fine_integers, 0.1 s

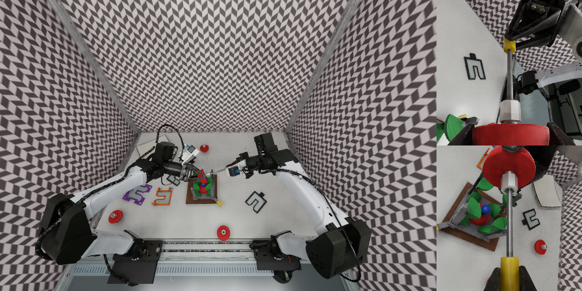R 277 -102 250, 16 80 -58, 77 27 58, 15. L 245 16 244, -12 -96 -27, -56 -16 81, 63. Camera -45 -55 799, 63 1 -77, 0 -100 -1
27745,-10168,24974,-12128,-22799,-12729,1546,24549,1619,24442,17441,-6298,3150,6264

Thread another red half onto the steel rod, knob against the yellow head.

27902,-9977,25387,-12010,-22766,-12997,0,25730,-1034,25122,17347,-6294,3310,5948
